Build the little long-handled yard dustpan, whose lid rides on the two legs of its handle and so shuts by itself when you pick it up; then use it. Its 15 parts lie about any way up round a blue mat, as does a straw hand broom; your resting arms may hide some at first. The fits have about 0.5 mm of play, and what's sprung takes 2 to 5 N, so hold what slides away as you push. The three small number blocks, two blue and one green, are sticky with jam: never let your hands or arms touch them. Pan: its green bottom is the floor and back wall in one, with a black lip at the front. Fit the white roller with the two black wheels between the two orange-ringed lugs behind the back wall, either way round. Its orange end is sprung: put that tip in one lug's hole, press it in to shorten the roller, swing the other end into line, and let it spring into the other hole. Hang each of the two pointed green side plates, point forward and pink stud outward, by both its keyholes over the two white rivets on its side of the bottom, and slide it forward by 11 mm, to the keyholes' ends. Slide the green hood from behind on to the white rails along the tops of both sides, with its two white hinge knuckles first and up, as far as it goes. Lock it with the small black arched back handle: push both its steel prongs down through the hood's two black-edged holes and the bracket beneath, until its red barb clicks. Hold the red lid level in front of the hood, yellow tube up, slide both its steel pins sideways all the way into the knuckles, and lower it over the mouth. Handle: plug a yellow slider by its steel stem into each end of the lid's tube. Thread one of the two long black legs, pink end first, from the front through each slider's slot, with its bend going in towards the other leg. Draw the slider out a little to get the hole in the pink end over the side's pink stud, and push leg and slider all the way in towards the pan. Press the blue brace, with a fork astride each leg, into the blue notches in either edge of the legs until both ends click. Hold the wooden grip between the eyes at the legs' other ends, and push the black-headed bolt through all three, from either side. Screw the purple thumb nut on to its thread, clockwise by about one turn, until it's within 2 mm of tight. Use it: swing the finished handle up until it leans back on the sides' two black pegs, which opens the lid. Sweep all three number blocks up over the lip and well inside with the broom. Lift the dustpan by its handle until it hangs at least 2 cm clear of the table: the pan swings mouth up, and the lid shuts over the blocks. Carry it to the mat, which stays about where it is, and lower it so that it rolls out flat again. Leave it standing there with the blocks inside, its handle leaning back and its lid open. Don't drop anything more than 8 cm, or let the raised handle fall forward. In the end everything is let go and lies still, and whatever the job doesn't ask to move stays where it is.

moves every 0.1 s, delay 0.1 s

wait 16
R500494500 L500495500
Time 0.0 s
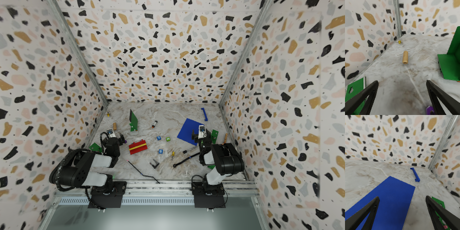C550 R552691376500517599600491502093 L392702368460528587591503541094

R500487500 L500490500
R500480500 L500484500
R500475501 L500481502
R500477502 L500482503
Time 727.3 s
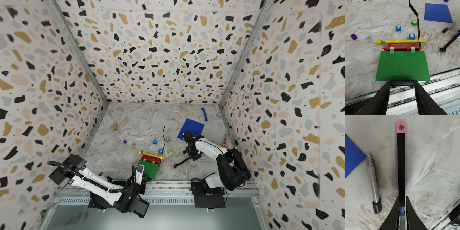C550 R542713337510599506541501409012 L461701301521561577597495477048

R498471503
R499473501
R500477499
R500483498
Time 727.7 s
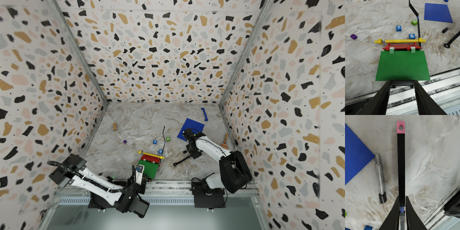C550 R541707338510599506541501409012 L461701301521561577597495477048

R500484500
R499483501
R499481502
R499480502
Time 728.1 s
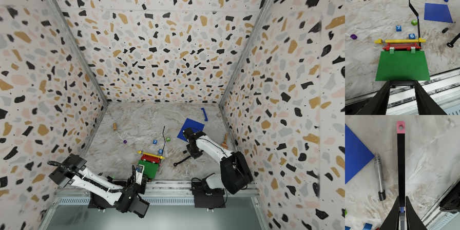C550 R542706337511599505541500409012 L461701301521561577597495477048

R499482501
R499485501
R499488501
R499490502 L500500500500500500529
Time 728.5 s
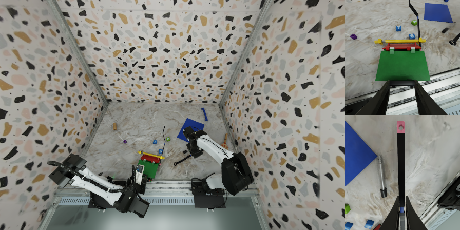C550 R542703337511599505541500409012 L461701301521561577597495477048

R499490502 L500500500500500500529
R499490502 L500500500500500500526
R498490502 L497500501
R498490502 L497499501
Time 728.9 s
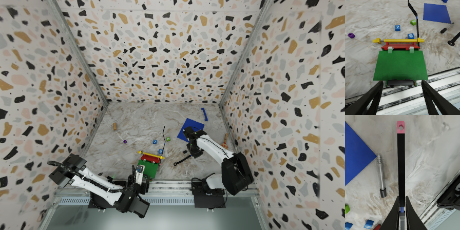C550 R542703337511599504541500409012 L462701301523561576597493477075

R498490503 L497499501
R498490503 L497499501
R498490503 L497499501
R498490503503500501490 L497499501
R498490503 L497499501
R499491502 L497500501
R499493501 L498500501
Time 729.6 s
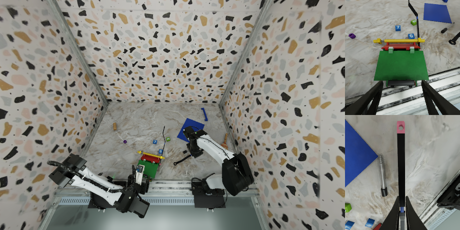C550 R542702338511599505541500409012 L462701301522561576597494477075

R499494501
R499494502
R499494502
R499494502
R499494502
R499494502
R499495502
R499496501
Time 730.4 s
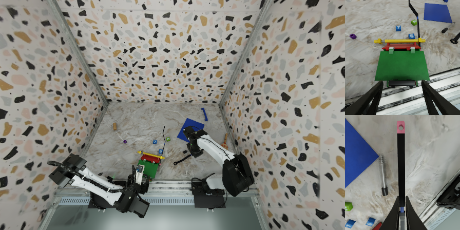C550 R542701338510599506541501409012 L461701301522561576597494477075

hold
hold
hold
R493496501499493503490 L499496496
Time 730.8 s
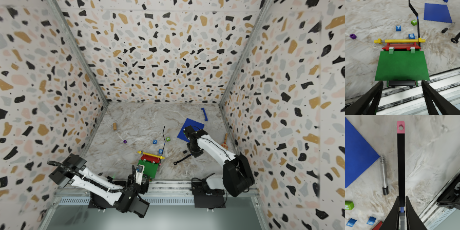C550 R542700338510599507541502409012 L461701301522561576597494477075

R486493501498486507490 L497493491
R480491501497479510490 L497489488
R476491499496476512490 L499486485
R475491497496473513490 L499486485
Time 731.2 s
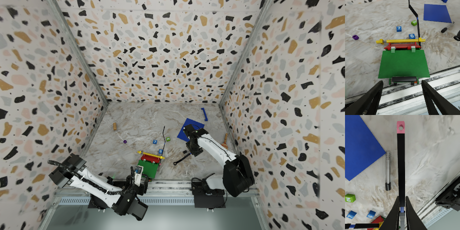C550 R539698339506600507551504414012 L460699300522560577597495476075

R474490496496472513490 L497488485
R473489496497472514490 L499490490498501505465
R472488496497471514490 L502491494496503510465
R471488495498471515490 L506493497495506513481
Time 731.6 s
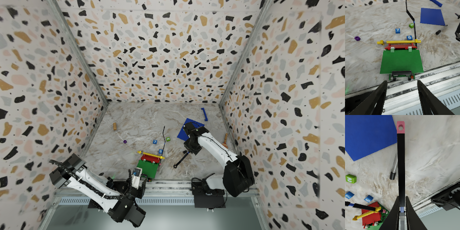C550 R532694338494600506569508428012 L461695296524559577596495474051

R471487494499471515490 L508495499494509516500
R471487494499470515490 L509499500494512517500
R470486494500470516490 L512500499493514517500
R470485494501470516490 L516502498493517516500
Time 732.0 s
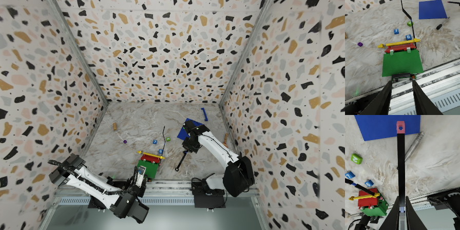C550 R525689336483599502584515448012 L462693298521563575594507468041

R470485494502471516490 L520503497492519516500
R471484494503471516490 L524503498492521515500
R471483494503471517490 L529502498492523514500
R471482494504471517490 L531500499492525512500
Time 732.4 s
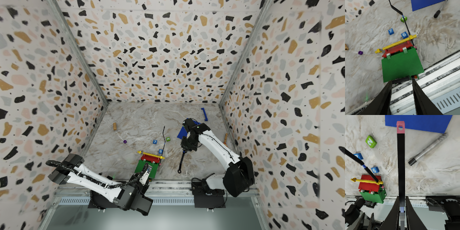C550 R519684334473596500592526471012 L465694301520569570586522454041

R471481493505471518490 L532499500493526511500
R471481493505471518490 L534496502494527510500
R471480493506471518490 L536495502495528509500
R471478493507471519490 L537492504497528507500
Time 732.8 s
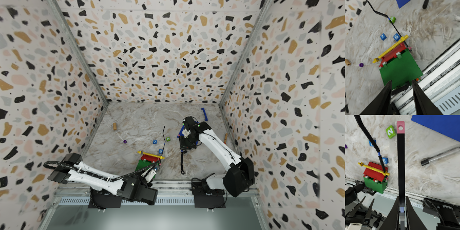C550 R514679332462593497593538496012 L470694304522574563569534436041

R471478492507471519490 L538491505498529506500
R473480492506474518490 L538488507499529505500
R474481492506476517490 L540485508500530503500
R477484493505480515490 L540482510502530501500
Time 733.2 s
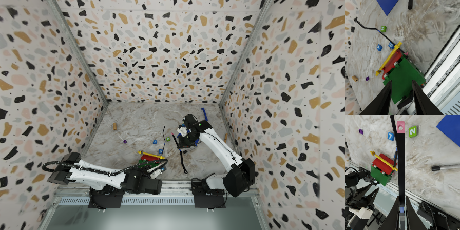C550 R510672330453588494586547520012 L476694309526577558547543423041

R479485493504482514490 L541480511503530500500
R482489495502487512490 L541478513505529499500
R484492496500491510490 L541476514506529499500
R486494497499493509490 L541473516508529498500
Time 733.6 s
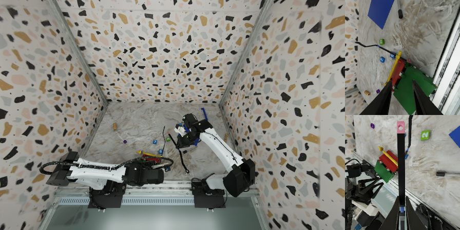C550 R508669328449585492580551532012 L482692315531578555522550416041

R487495497499494508490 L541470517509529497500
R487495497499495508490 L541467518511528496500
R487495498499496508490 L540465519512528495500
R487495498499496508490 L540462521514527495500
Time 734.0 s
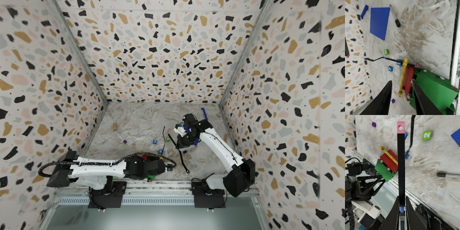C550 R507669328448585492579551534012 L487689322537577553497558418041

R487495498498496508490 L538459522515527495500
R487495498498496507490 L537457523516526494500
R487495498499496507490 L536455523517525494500
R487495498499496507490 L534454522518524494500
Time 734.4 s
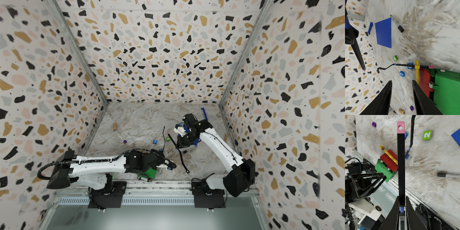C550 R507669328448585492579551534012 L492685329542573553476566429041

R487496498499496507490 L533454520517522493500
R488496499499496507490 L531456517515519491500
R488496499499496507490 L530457515514516490500
R488496499499496507490 L528458512512514489500
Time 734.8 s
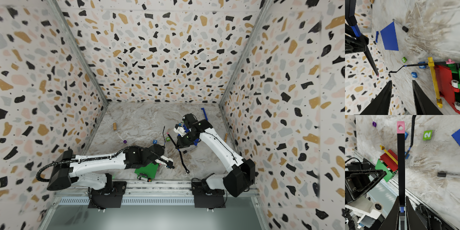C550 R507669327448585491579551534012 L495680335546570555460572443041

R488496499499496507490 L527459511511512489500
R488496499499496507490 L526459510510511488500
R489496499499497507490 L525461508508509487500
R490496500499498506490 L525461508508508486500
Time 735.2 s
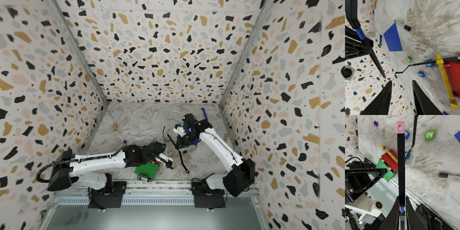C550 R507669327447584490577553535012 L496678337548568556453574451041

R493497501500498504490 L524460508508508486500
R495498501500499503490 L524460509508508486500
R496498501 L523461507506507486500
R496498501 L523463505505506485500
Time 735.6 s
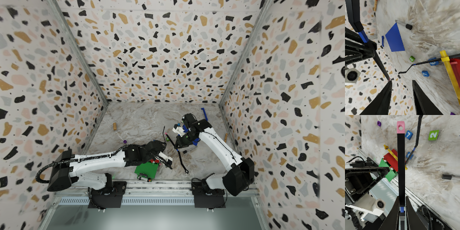C550 R505668327445583489575555536012 L497677339549566557449575457041

R496498501 L523464503504505485500
R497498501 L523465503504505485500
R497498501 L522465503503504484500
R497498501 L522465503503504484500
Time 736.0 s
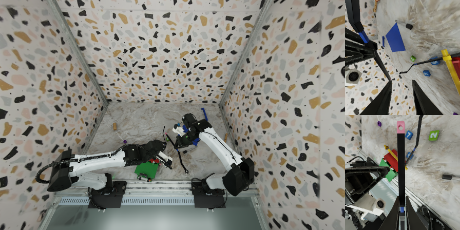C550 R505668327444582489575556536012 L497676339550566557448575459041

R497498501 L522465503503504484500
R497498501 L522465503503504484500
R497499501 L522465503503504484500
R498499501 L522465503503504484500
L522465504503504484500
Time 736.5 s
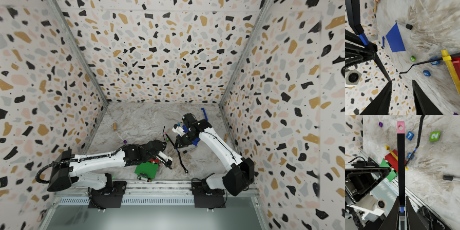C550 R505668327443582489574556536012 L497676339550565556449575459041

L520468504504503486500
L515475503503502489500
L512483502502502492500
L511485501502502492500
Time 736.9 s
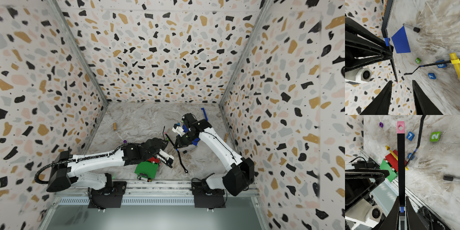C550 R505668327443581489574557536012 L500671340555561556453579460041

L511485502502501492500
L510485502502501493500
L510485502502501493500
L510485502502501493500
L510485502502501493500
L510485502502501493500
L510485502502501493500
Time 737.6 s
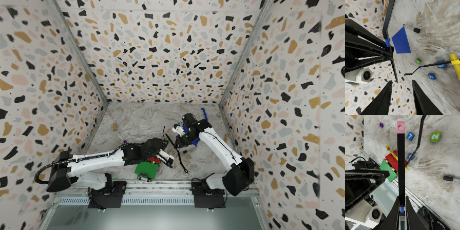C550 R505668327443581489574557536012 L500671340556561556453579460041

L509487502502501493500
L507491501502501495500
L504495501501500497500
L502497500
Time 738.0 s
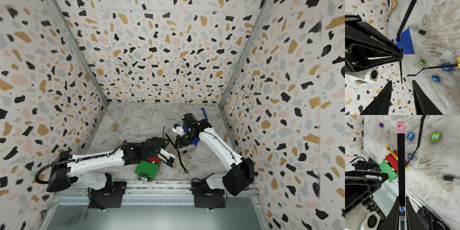C550 R505668327443581489574557536012 L503668340559557556457582462041

L501498500
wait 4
L505502503499501499500
L508505506499502498500
L510507507499502499500
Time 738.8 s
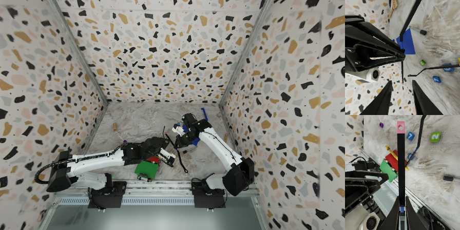C550 R505668327443581489574557536012 L503667340560556557458583462041

L510511508
L510513507
L508511507
L507510507
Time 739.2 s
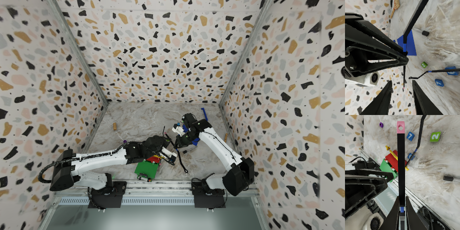C550 R505668327443581489574557536012 L505668342561556556459583462041

L507510507
L508511507
L506510506
L504508504
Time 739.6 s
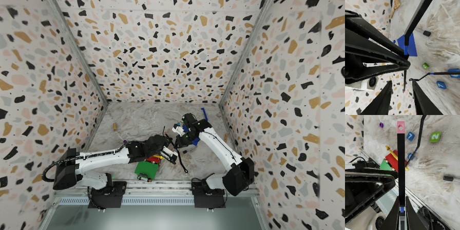C550 R505668327443581489574557536012 L507669344561556556459583462041

L502506502
L502506502
L502507502
L502507502
L501507502
L501507502
L501507502
L501507502
L501507502
L501507502
L501507502
L501507501
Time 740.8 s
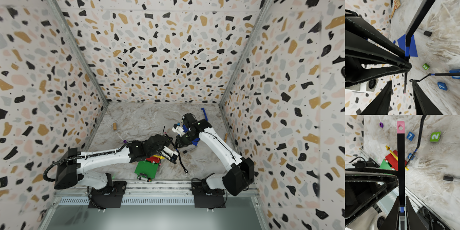C550 R505668327443581489574557536012 L508670345562555556459583462041

L501505501
L500502500
hold
hold
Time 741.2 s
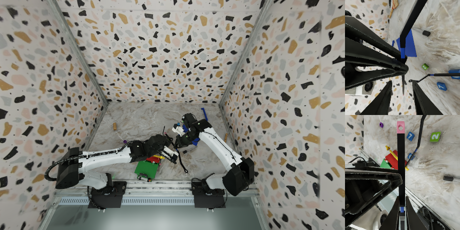C550 R505668327443581489574557536012 L508671345561556555458583462041

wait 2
L500501500500500500460
L500501500500500500460
L500501500500500500483
hold
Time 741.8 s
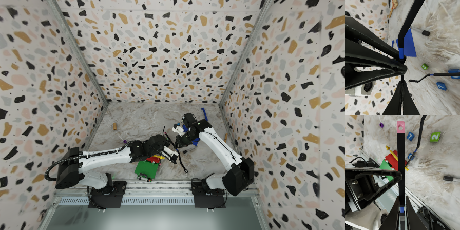C550 R505668327443581489574557536012 L508671345561557555458582462003

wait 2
R500500500500500500530
R500500500500500500530
R500500500500500500522
hold
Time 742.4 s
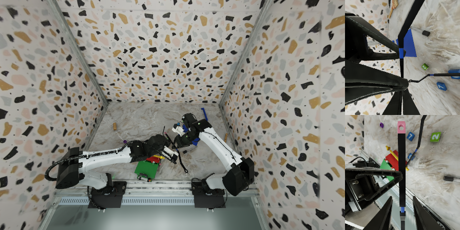C550 R504668327443581489574557536040 L508671345561557555458582462004

hold
hold
hold
R504495501
R508489502
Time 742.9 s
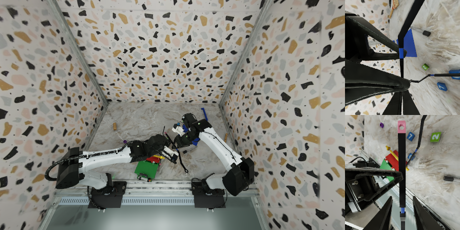C550 R504667327443581489574557536041 L508671345561556555458583462004

R511485502
R514485499
R516487497497500498500
R516488495496500498500
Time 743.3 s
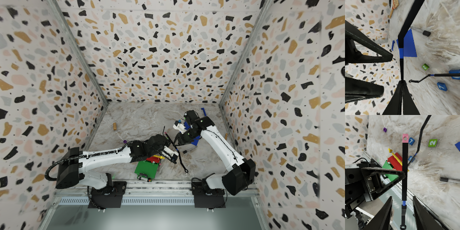C550 R506662329442581492573557539041 L508671345561556555458583462004

R513493494496500498500
R509498493496500498500
R506502493496500498500
R504502495496500499500
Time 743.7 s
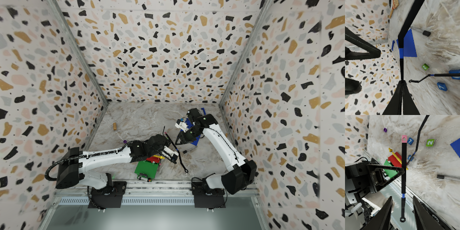C550 R509659329442581491573556539041 L508671345561556555458583462004

R504502496497500499500
R504502497497501499500
R504501497497501499500
R503501497497501499500
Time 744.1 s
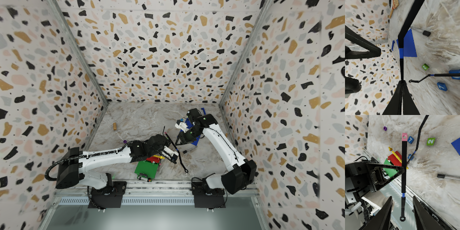C550 R509659328442581490573556539041 L508671345561556555458583462004

R503501497497501499500
R503501498497501499500
R503502498497501499500
R504502497497501499500
R504501497
R504501497
R504501497 L491505506498495501497
R503501497 L481511511495490501497
R503501497 L473515515494486502497
R503501498 L467518516493484503497
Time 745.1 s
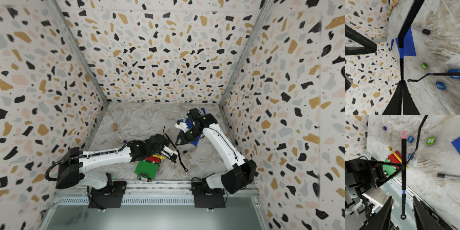C550 R509659328443581489573556538041 L506673347559558556459582459004

R503501498 L462518516492481503497
R502501498 L457518516492479503497
R502501498 L464513512494482502497
R502501498 L462512510494481502497
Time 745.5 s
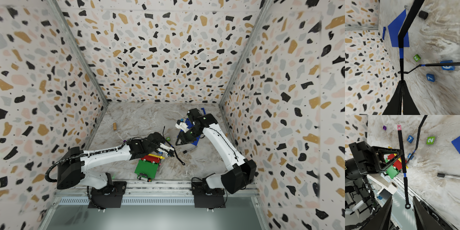C550 R509659328443581489573557538041 L497679352549563560464578448004

R502501498 L460512510493479502497
R502501498 L463510509494481502497
R502501498 L461512509493479501497
R502501499 L460513508492478500497
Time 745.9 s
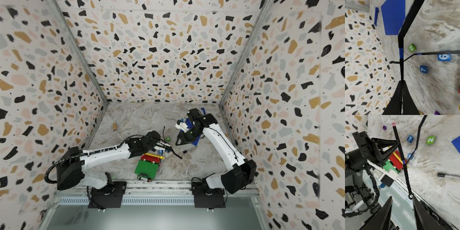C550 R509659328443581489573557538041 L485684357536568564474573437004

L459514508490475499497
L460514507489474498497
L465514505488474496497
L470513505487474495497
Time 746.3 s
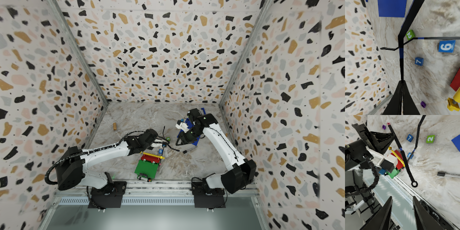C550 R510659328443581489574557537041 L474689360524573564491567427004

L475512505487474494497
L480510505487475493497
L484507504487475492497
L486507503486476491497
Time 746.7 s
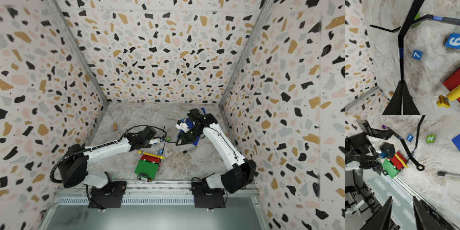C550 R510659328443581488574557537041 L465694363514579559514558420004

R491510501507496499484 L488507502486476491497
R482520502513491499484 L489508500485476491497
R474528503518488499492 L490508499485476491497
R471529505522488499500 L490507498485476491497
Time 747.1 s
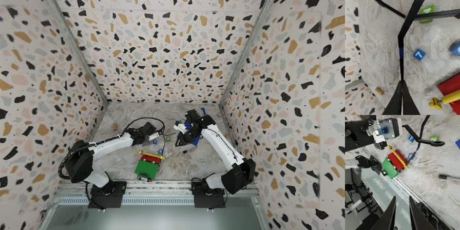C550 R507663327444582488571556543025 L461697365509585552538546419004

R469525508527489501500 L491507497485476491497
R467522509529490502500 L492506497485476492497
R465519509529491505500 L493506496486477493497
R463516510530492507500 L492506495486478493497
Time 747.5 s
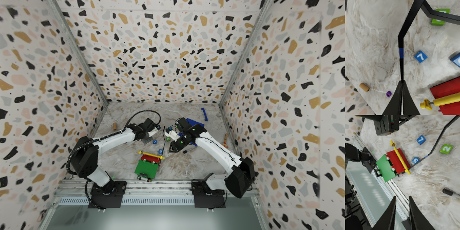C550 R498674322446584493562546564025 L459700366507589544560531426004

R462512507530494509500 L491506494486479494497
R460508505530494511500 L492505494487480495497
R460502502529495514500 L493504494487481496497
R460498500529496517500 L493504493488482497497
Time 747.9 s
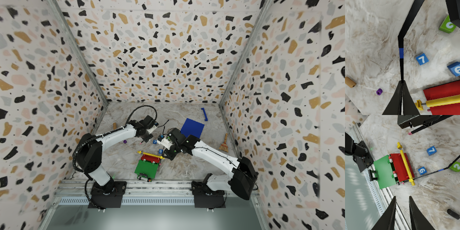C550 R488682317443582503550532581025 L458702366507593537576519437004

R462494496527497519500 L492504494487481497497
R462490493526498521500 L491504494486480497497
R464485491524499524500 L491504494485478497497
R466482489523500525500 L490504492484476496497
